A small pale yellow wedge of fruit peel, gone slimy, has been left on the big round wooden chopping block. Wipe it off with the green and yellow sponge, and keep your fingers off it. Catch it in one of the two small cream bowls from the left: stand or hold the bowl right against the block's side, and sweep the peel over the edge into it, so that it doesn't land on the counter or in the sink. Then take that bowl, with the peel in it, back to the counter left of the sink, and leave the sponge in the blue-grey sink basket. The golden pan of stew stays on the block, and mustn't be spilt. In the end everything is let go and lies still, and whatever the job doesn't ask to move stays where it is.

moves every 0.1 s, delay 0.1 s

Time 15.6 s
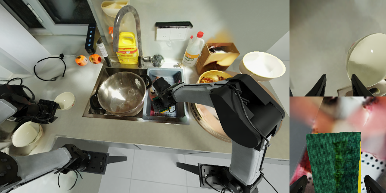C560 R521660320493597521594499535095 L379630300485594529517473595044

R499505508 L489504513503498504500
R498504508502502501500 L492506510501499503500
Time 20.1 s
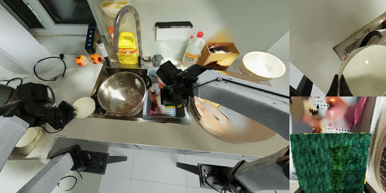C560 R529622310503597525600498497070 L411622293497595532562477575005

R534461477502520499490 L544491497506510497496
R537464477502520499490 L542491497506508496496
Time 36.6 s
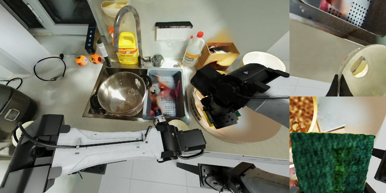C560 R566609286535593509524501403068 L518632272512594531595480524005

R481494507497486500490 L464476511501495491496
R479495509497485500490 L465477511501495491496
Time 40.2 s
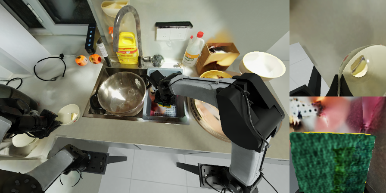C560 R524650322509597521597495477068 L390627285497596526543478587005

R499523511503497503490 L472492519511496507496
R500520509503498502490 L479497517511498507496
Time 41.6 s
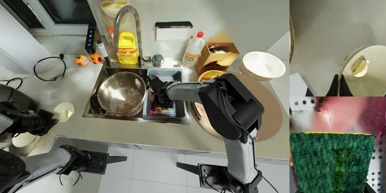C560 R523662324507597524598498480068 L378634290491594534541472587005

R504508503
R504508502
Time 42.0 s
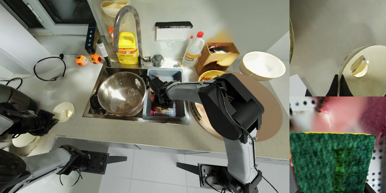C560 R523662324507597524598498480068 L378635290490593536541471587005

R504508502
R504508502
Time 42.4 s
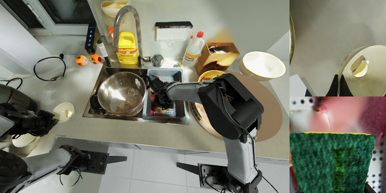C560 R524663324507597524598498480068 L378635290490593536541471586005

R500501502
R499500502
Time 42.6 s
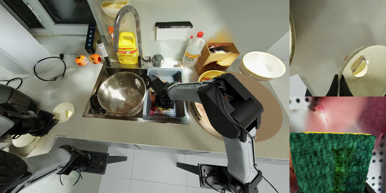C560 R524664324507597524598498481068 L378635290490593536541471587005

hold
hold
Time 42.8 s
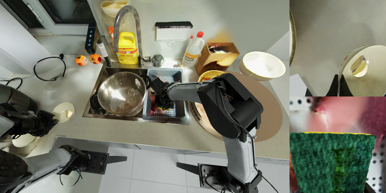C560 R524664325506597524598498481068 L378635290490593536541471587005

hold
hold
R500500500500500500527 L500499501500500500518
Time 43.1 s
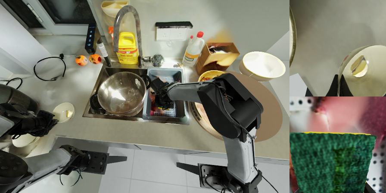C560 R524664325506597524598499481068 L379635290490593536541471587005

R500500500500500500527 L500499501500500500518
R500500500500501500518 L500499501500500500513
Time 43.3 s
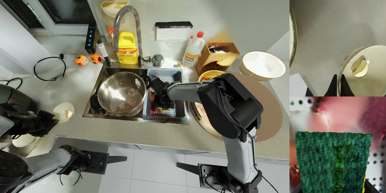C560 R524664325506597524598499481085 L379635289490593535540472587015

L499498503
L498498504
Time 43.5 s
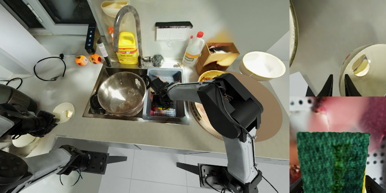C560 R524664325506597524598499481094 L379635289490593534540472587021

L498498504
R499480495 L499485499
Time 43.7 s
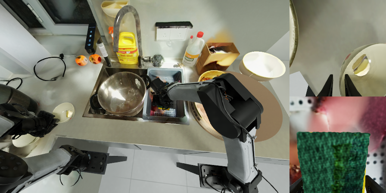C560 R524664325506597524598499481094 L379635289490593534540472587021

R498460490 L501472494
R501440485503500501500 L500458493
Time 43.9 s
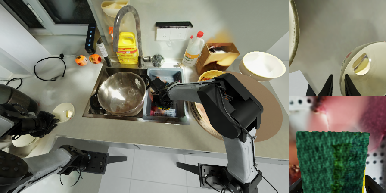C560 R525664324507597523598498481094 L380634288491594534540473588021

R504421484507501504500 L499451495
R506413483511500507500 L501451498
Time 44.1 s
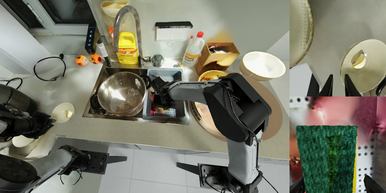C560 R526657322507597523598498481094 L379627286488593534539473588021

R510417482513500507500 L505454499
R513425480513501507500 L506454501500502497500
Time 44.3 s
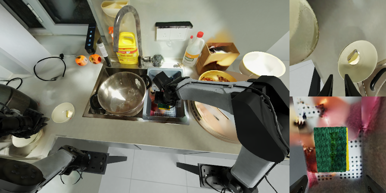C560 R527644320503596529598503481094 L378619286487593535540473588021

R515429480512501506500 L506453502501501497500
R510450486509501504500 L505468502501501497500
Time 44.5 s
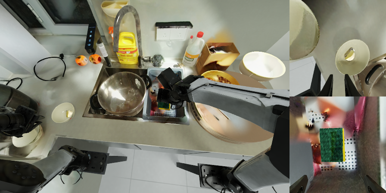C560 R529633317499594535598509481094 L378612286487593534540473588021

R506470492506501502500 L505483501501501497500
R504489495 L506496501501501497500
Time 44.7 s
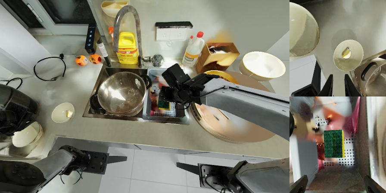C560 R530624316495592540597513482094 L378607286487593534540473588021

R504496495 L503497503
R502494497 L500496505
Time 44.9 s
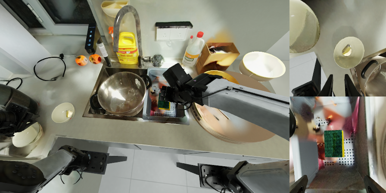C560 R530624315495592540597513482094 L379607285489594533540473588021

R501492499 L499496506
R501492499 L498496506
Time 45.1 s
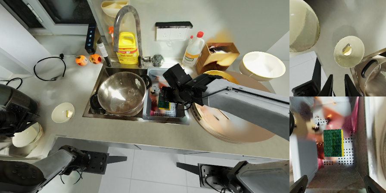C560 R530624315496592539598512482094 L380607285490594533539473588021

R501492499 L498496506503501500500
R501492499 L498495506503501500500
R501492499 L498496506503501500500
R501492499 L498495507503501500500
R500493500 L498495507503501501500
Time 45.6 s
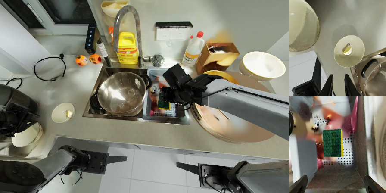C560 R531624314496592540598512481094 L380607284490594533539473588021

R500493500 L497495507503501501500
R500495500 L497495507503501501500
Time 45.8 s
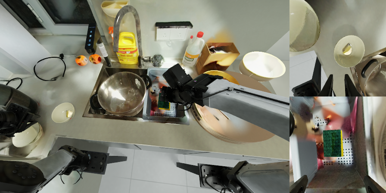C560 R531623314497591540597512481094 L380607284490594533539473588021

R500497500 L497495507503501501500
R500498500 L497495507503501501500
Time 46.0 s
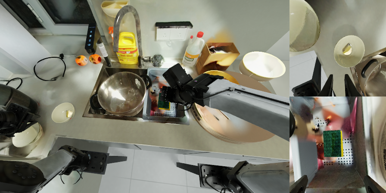C560 R531623314497591541597512481094 L380607284490594533539473588021

R500498500 L497495507503501501500
R500498500 L497495507503501501500
L497496506
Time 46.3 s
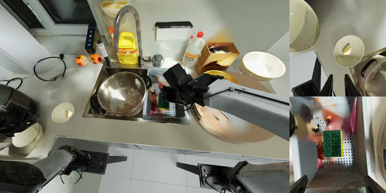C560 R531623314497591541597512481094 L380607285490594533540473588021

L497497505
L497498503
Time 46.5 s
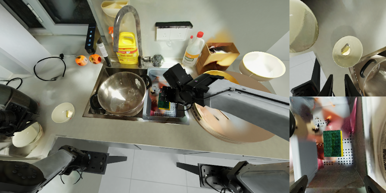C560 R531623314497591541597512481094 L380606285490593534540472587021

L498499503
L498499503
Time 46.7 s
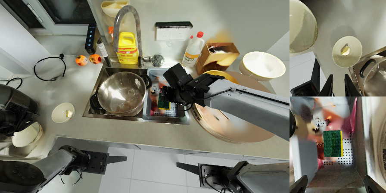C560 R531623314497591541597512481094 L380606286490593535540472587021

L498499502
L497499502
L497500502
L498500502
L498500502
L498500502
L498500502
L498500502
L498500502
L498500501
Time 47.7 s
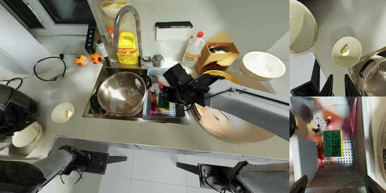C560 R531623314497591541597512481094 L379606286490593535540472587021

hold
hold
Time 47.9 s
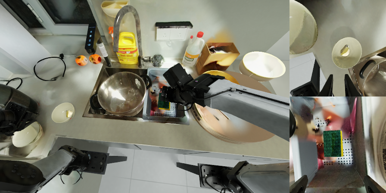C560 R531623314497591541597512481094 L379606286490593535540472587021

done
